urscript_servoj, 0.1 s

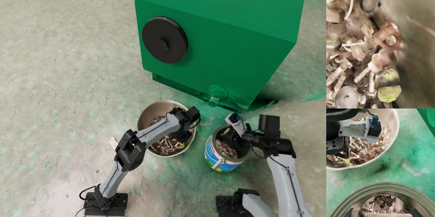R joints -5 61 60 -55 -36 -41, 265 -235 242, 51 54 -67, 73 -68 0, 58. L joints -49 129 115 -72 3 -15, 290 -43 89, 1 -9 -100, -58 -81 7, 22. Camera -81 43 974, 54 1 -84, 2 -100 0
servoj([-0.0921, 1.0588, 1.0462, -0.9613, -0.6249, -0.7215]) # right
rq_move(100) # right
servoj([-0.8599, 2.2562, 2.0071, -1.2495, 0.0516, -0.2548]) # left
rq_move(196) # left

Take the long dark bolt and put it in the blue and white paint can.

servoj([-0.1277, 1.0730, 0.9549, -0.9863, -0.4860, -0.7202]) # right
rq_move(212) # right
servoj([-0.8644, 2.2712, 2.0210, -1.3049, 0.0022, -0.2288]) # left
rq_move(198) # left
